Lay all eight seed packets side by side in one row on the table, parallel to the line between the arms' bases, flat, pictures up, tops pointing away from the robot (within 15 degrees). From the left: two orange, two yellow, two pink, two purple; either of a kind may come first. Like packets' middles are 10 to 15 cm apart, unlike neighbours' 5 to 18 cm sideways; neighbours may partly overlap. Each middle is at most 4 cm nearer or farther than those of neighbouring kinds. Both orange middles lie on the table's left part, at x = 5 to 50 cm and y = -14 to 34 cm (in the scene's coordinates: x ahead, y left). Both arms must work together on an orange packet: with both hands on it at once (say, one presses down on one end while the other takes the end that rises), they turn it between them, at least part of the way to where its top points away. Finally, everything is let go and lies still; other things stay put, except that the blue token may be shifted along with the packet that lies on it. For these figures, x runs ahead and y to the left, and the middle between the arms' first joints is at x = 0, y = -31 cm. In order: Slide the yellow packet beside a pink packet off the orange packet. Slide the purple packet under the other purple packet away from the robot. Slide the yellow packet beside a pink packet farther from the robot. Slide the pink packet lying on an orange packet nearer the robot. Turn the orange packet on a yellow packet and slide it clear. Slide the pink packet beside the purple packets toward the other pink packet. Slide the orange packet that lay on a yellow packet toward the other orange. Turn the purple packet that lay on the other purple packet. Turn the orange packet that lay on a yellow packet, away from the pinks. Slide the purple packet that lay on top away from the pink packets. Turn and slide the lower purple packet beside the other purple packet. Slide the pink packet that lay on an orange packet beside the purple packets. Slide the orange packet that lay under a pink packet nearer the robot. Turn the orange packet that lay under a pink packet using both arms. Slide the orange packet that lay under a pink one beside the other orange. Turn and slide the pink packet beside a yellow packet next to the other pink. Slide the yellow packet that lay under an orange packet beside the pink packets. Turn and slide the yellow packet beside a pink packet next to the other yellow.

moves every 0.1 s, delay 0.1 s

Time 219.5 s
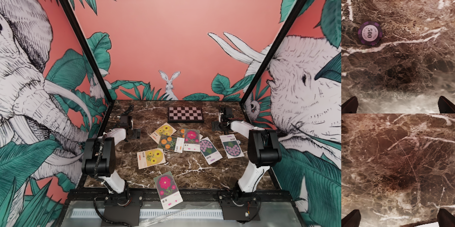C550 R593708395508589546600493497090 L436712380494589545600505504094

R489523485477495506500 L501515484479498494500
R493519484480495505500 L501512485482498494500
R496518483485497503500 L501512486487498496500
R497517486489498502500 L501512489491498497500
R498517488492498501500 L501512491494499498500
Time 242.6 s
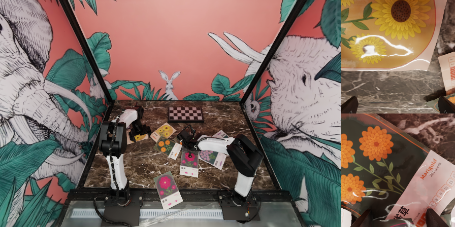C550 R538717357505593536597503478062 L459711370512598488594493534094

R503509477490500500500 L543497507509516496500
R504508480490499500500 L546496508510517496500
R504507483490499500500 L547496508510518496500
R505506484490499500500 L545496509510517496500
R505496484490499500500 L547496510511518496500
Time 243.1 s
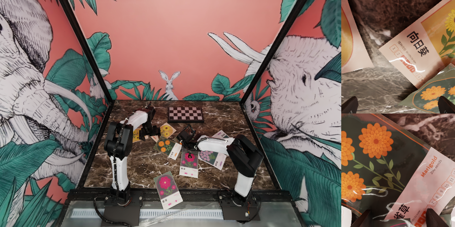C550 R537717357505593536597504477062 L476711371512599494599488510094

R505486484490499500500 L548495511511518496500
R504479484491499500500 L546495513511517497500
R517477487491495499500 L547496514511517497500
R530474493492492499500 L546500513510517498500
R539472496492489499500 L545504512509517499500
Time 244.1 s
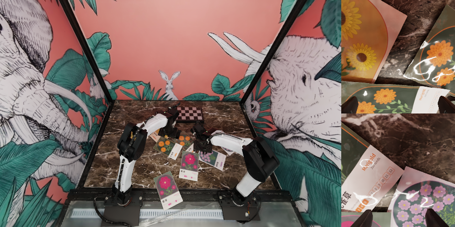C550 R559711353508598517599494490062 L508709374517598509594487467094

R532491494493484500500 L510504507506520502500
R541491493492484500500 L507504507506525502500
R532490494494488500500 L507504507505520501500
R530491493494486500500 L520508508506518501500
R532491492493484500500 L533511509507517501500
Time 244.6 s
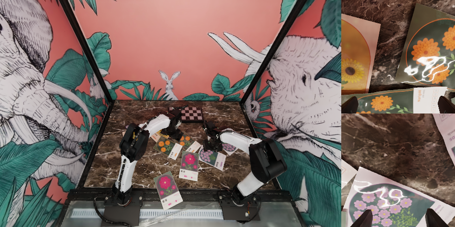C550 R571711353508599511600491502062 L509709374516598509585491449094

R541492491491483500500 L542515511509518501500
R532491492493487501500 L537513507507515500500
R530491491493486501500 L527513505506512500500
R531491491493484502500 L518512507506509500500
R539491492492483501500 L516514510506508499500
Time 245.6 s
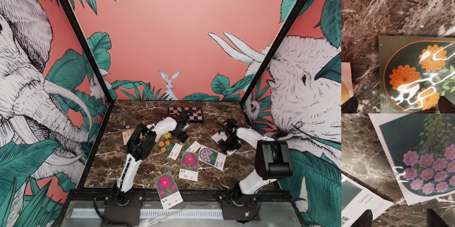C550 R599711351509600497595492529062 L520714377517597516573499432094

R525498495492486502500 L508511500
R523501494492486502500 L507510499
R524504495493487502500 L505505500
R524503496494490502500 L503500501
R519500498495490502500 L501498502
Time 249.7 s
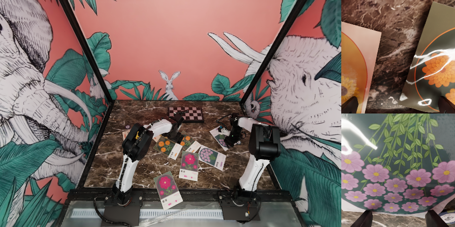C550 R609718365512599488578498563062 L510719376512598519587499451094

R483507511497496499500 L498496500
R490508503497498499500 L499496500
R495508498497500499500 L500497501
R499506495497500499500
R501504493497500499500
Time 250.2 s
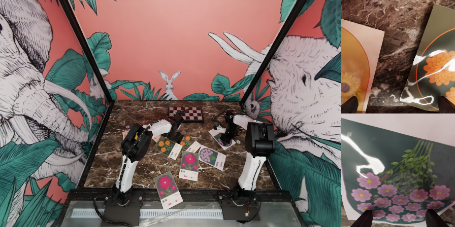C550 R605717370512599489574498567062 L509718376512597520588499453094

R501499493
R500495494
R499492496
R499489498
R500488500
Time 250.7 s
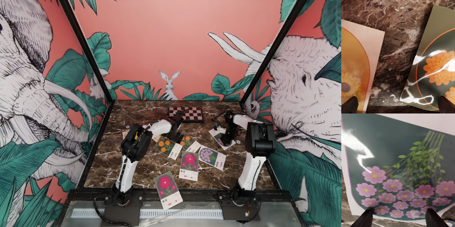C550 R605717368512598486574501567062 L509718376512597520588499453094

R500487499
R499486499
R499486500
R500488501
R500491501
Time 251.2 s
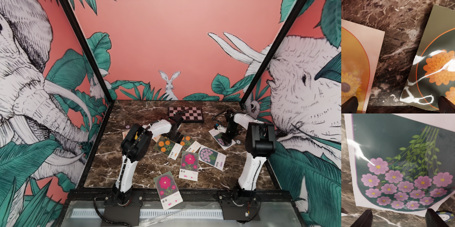C550 R605714368512598485574501567062 L509718376512597520588499453094

R499494500
R499494500
R500495501
R500495501
R500497500
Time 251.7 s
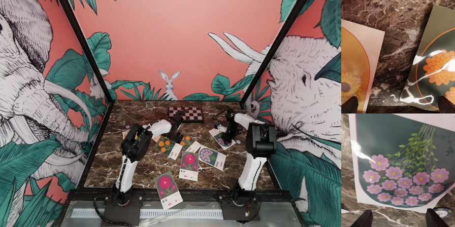C550 R605712368512598486574501567062 L509718376512597520588499453094

hold
hold
hold
hold
R491497491500500500528 L500504500
R482492483500500500528 L500509501500499500500
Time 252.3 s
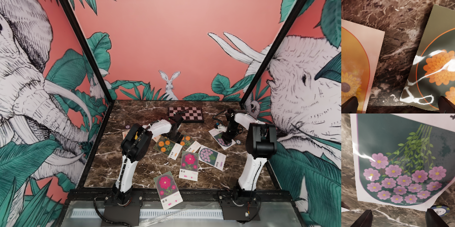C550 R605712368512598486574500567068 L509718376512597520588499453094

R473492473500500500515 L498508498
R467495469 L497506495500501501500
R467500466 L496504492
R467504466 L495505489500506503500
R467505468498502501500 L495505488500509504500
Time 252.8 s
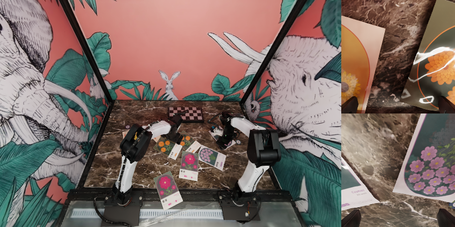C550 R593708357514598487572498569089 L508719375513597521588499452094

R467505469499502502500 L496505487501513505500
R466504470500503502500 L497505487500516503500
R465504468500503502500 L498505486499518501500
R465504470500504502500 L499505487498518500500
R465505469500504502500 L499504487498519499500
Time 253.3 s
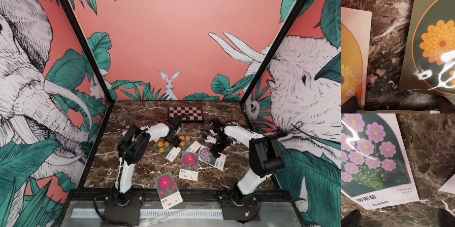C550 R580707344515598487570498571089 L506719371513597520579502438094

R466506469499504502500 L499504487498520499500
R466506468499504502500 L498504486498520500500
R465505468499504502500 L497504487498520500500
R466505467499505501500 L496504488499520500500
R466505467499505501500 L495504487499520500500
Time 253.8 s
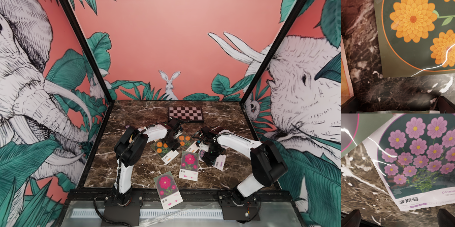C550 R568708333514598488569499572089 L506719367517597517565502424094

R467505466499505501500 L494504488498519500500
R467505466498506501500 L494504488498518500500
R468504466498506501500 L494504488497517499500
R468511467498506501500 L489504486497513500500
R469517468498505500500 L485504486497510500500
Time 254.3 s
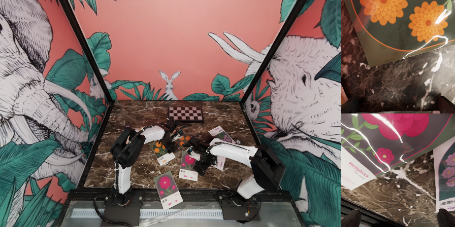C550 R555708320514598489569499572089 L503719363520597513548502412094

R470522470498505500500 L482503486497507500500
R478529478498505500500 L481502487500505501500
R485533486498505500500 L481501489504503502500
R492526494499505500500 L481501489504502501500
R494518498499504500500 L479501492503501501500
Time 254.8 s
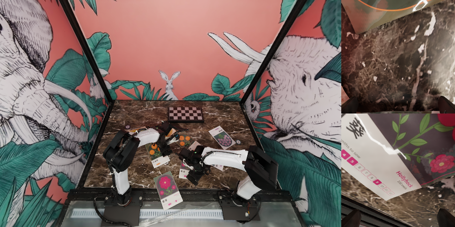C550 R546714311514598488571499570089 L495719357520597513542503409094

R495512498 L479503495499501499500
R497511498 L479504495496502498500
R498510497 L479504492495502498500
R499510497 L479504488495503498500
R500509497 L473504481495503498500
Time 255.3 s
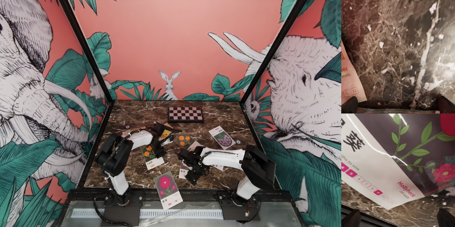C550 R545715311512599488572499569089 L487719356520597513544503410094

R500506497 L467504478496503498500
R499502499 L462503476496503499500
L462503477497504499500
L463503477497504499500
L463504476497505499500
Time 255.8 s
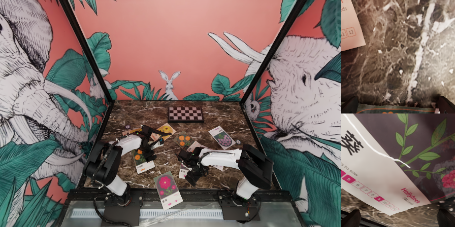C550 R545717310513598487572500569089 L471719349520597512545502411094

L463504475497506499500
L464503475497508498500
L470503475497513498500
L476504475497518499500
L485504476496525498500
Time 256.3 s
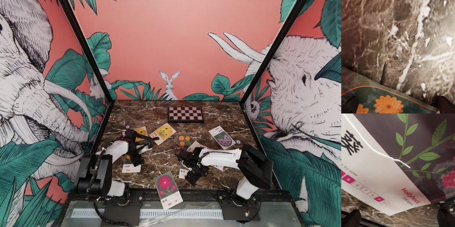C550 R545717310513598487572500569089 L454719343519597514543504410094

L490503478496529498500
L492504479495529498500
L492504479494528498500
L482504481493522498500
L472504483493516498500
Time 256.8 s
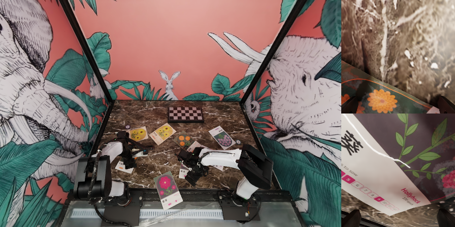C550 R545717310513598487572500569089 L448719339522597509516505401094

L467504486493511498500
L468503488494509498500
L481503490495508498500
L487503490495507498500
L490503490494506498500
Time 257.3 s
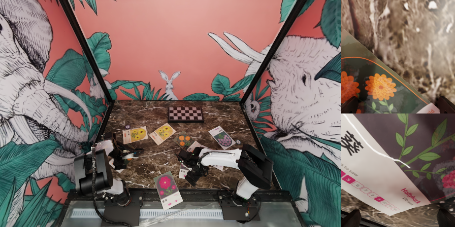C550 R545717310513598487572500569089 L435719337522597506509504401094

L493503492494504497500
L497503493494503497500
L505502493495502497500
L509500493495502497500
L509495493494501497500
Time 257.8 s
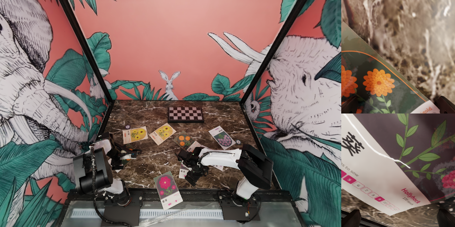C550 R545717310513598487572500569089 L432719336521598505506504400094

L508491492494501497500
L506488493495500497500
L505486495496500497500
L505487495495500497500
L505488494495500497500
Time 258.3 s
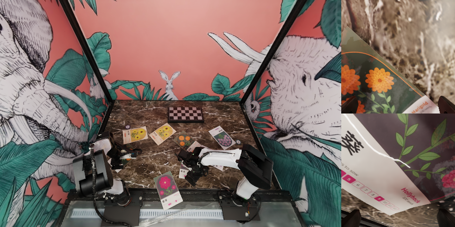C550 R545717310513598487572500569089 L433716336521598505505504400094

L506489494495500497500
L506490493495500497500
L506493494495500497500
L505495495495499497500
L505497495495499497500
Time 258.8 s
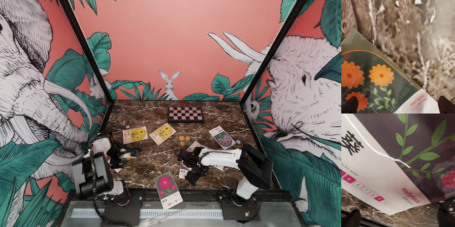C550 R545717310513598487572500569089 L433713336521598504505503400094

L505497496496499497500
L505498496496499497500
L505498497496500497500
L504498497497500497500
L504500497497500497500
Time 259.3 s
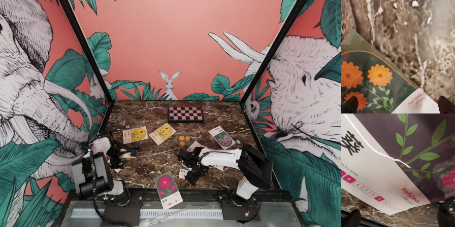C550 R545717310513598487572500569089 L433712335522598503505502400094

L503502497497500497500
L503502498
L502500500
L501499501
hold
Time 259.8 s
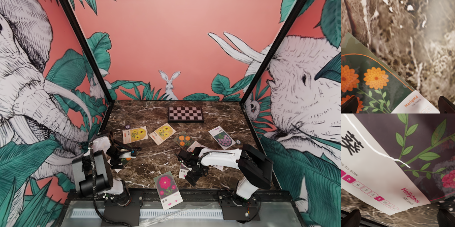C550 R545717310513598487572500569089 L434713334524597499505498400094

hold
hold
hold
R500505500 L495497502499493504500
R500510500 L492494503498486508500
R497509503 L483493505497479511500
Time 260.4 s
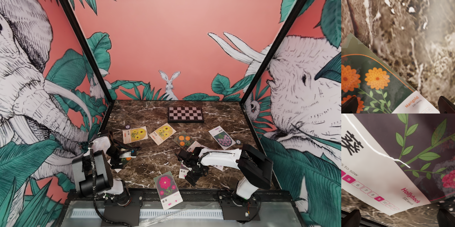C550 R545717310513598486572500569089 L434712335524597500507498400094

R493507506 L476492505497476513500
R489504510 L470493505497474515500
R485503514 L468494505497474515500
R483503518 L466497505498473516500
R483503522 L465498505499472516500
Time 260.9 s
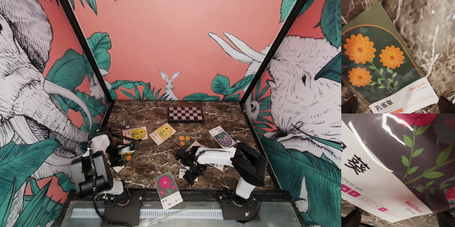C550 R542718312514598485573500569089 L427709337512599501533497406094

R485503521 L464502506500472516500
R487503519 L463505508501472516500
R493503512 L463509510502472516500
R497504507 L464511511503472516500
R502502502 L472508509505456513500
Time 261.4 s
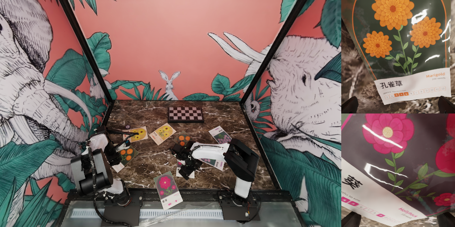C550 R537718318513598485573500568089 L418711338497600501561502421094

R504500499 L480504506508440509500
R504487499 L486502503510427506500
R504474499 L490502501511420503500
R514469509505505500500 L491502500511419502500
R522469521509512501500 L492502499511419502500
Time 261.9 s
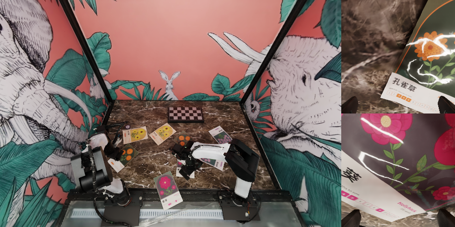C550 R538716318514598485573500569089 L414712340491600503598510481094

R524478521509513500500 L492502499508437503500
R530487524510516498500 L492503499508438503500
R534496523510517497500 L493503499509436502500
R531498519509514498500 L493503499508445503500
R531497526511516499500 L493503499508442503500
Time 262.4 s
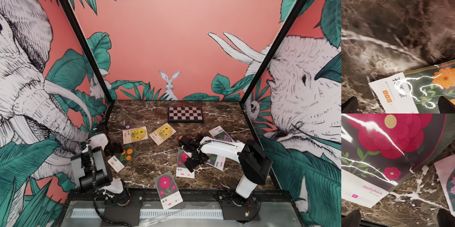C550 R546710326513599492584494555089 L414712339490599503582506556094

R528497530513517501500 L493502498508438502500
R524498527512515501500 L493502499507446503500
R526499529513517502500 L489508500507456506500
R527498531514517502500 L485515501506466510500
R524498527513515502500 L484516500504475511500
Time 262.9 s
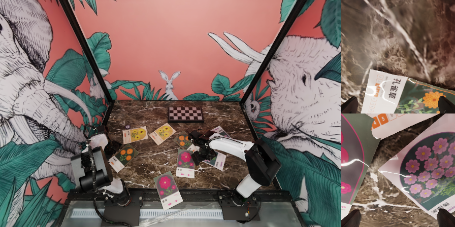C550 R557709335513599499593489536089 L414713340489599505535500594094

R526497530514516502500 L484515500502481511500
R526498532515517503500 L486511501503485511500
R523498528514515503500 L488509501502489510500
R526498531514517503500 L490507499501493509500
R525498532515516503500 L490504499500495508500
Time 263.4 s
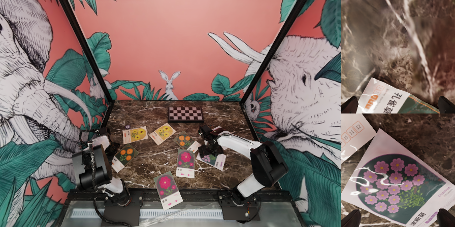C550 R568710345512599507598487513089 L412717340483598505516498599094

R523499530514515503500 L491503498499497507500
R516498521514527504500 L492504497499498506500
R506497513513539505500 L492504496499499506500
R507501514513537506500 L493503497499499505500
R511505517513530505500 L495501498499499504500
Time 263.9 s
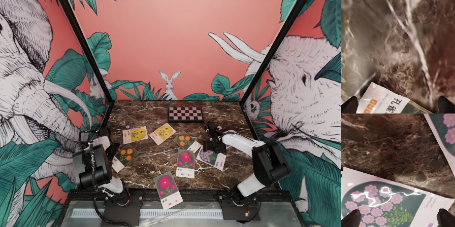C550 R574711351512598514598491483089 L411718340479598505513498599094

R514508519512522504500 L496500500
R515508518511516502500
R512507517510512502500
R509507514508509501500
R507508511507507500500
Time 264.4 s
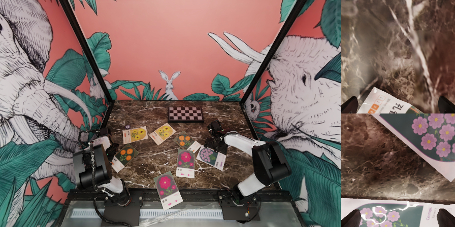C550 R578713356511597520591498459089 L410718340476597504512499599094

R506509509506506500500
R506511507505506500500
R507511507505507500500
R506510507505506500500
R505507506505505500500
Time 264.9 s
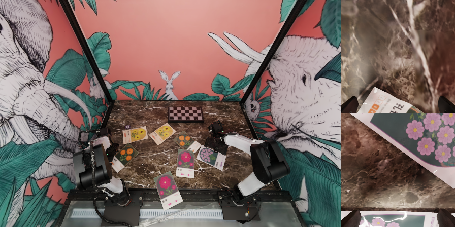C550 R579716357511597521589500455089 L410718340476597504512499599094

R504504506505504499500
R504503505504503499500
R505503504504503499500
R505503503503502499500
R505503503503502499500
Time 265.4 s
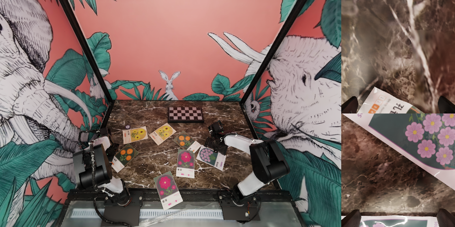C550 R579717357511597522588501453089 L410718340476597504512499599094

R504501503503502499500
R502500503
R501500502
hold
hold
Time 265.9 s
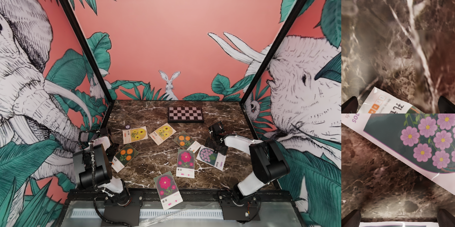C550 R580717358512596524588501452089 L410718340476597504512499599094

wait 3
R500504499 L498500498
R500509499 L495500497
R498507496500499500500 L496504497
R496505494499497500500 L496508498
R492504490499493500500 L502507500
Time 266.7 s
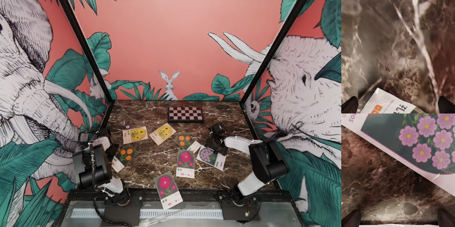C550 R581718358513596525587501451089 L410719339477597503512500599094

R490503486498489500500 L506503502
R487503483498484500500 L511501501
R484503482497482502500 L516500499
R483503476497485503500 L522500495
R483503472497489503500 L525501491
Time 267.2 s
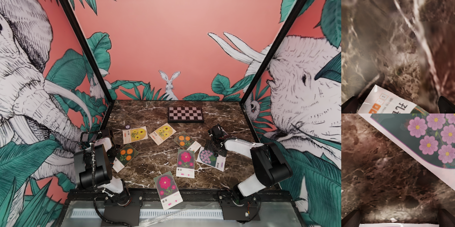C550 R579718355512595529592500461089 L412720339475597504514499599094

R482503465497492503500 L530501487
R482503461497495503500 L533501485500497498500
R485503460496498503500 L538501482500497498500
R487503461496500503500 L540501480499496498500
R491504467495501502500 L538501480499495498500
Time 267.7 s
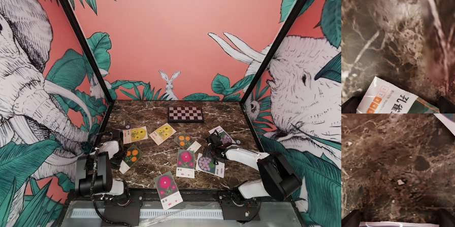C550 R574718345508595531595502470089 L424719336475597506518499598094

R494504471495501501500 L533501481499494498500
R497504479495501500500 L525501484500493499500
R499504484495501500500 L519501486500493499500
R501503490495500500500 L511501490500493499500
R502501493495500501500 L506501492500494498500
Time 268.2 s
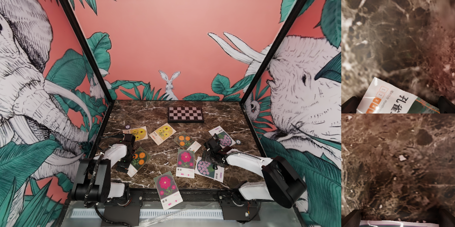C550 R572718340507595532595503469089 L435720332475597506517499599094

R501488493495499500500 L500499494500496498500
R500474493495499500500 L498498495499497498500
R494470481490499502500 L498486495499498498500
R487471471488500505500 L498474496
R488482466486500505500 L499472499
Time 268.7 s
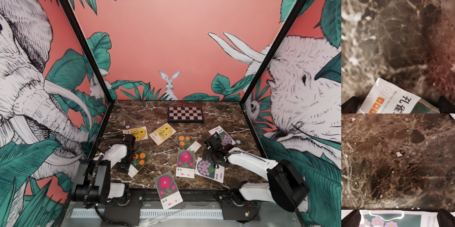C550 R571712338507596528595502468089 L436719330476597503513500599094

R487492456483500505500 L510473504499504496500
R485494453482501505500 L520479501495509493500
R484493459484501505500 L522484500494510492500
R483494458484502506500 L528488498493512490500
R483494457483503506500 L532492496492513489500
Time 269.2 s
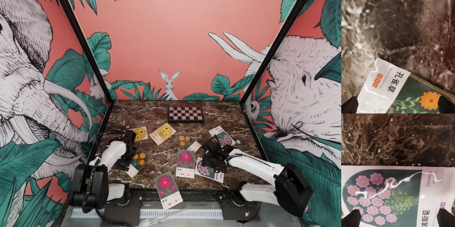C550 R567711324503599511595500468089 L440711331482598502519501598094

R484495461485503506500 L530493496493512490500
R485503460484503506500 L532494496494513489500
R485511459483503506500 L534494495495514488500
R488513463484502505500 L530495495496512489500
R491516472486502504500 L533497493496513487500
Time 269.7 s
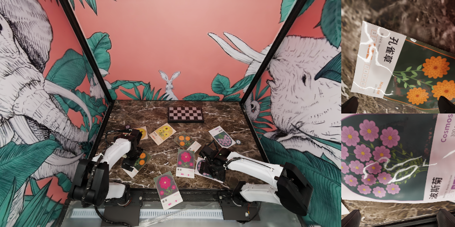C550 R562712311498600494594500466089 L452710329494600496535506594094

R492514483489502504500 L532499492496513487500
R493512489491501504500 L529499493497512488500
R494506492494500503500 L524504493497511489500
R494502494496500503500 L520507495498510490500
R496500495497500502500 L517510494499510491500
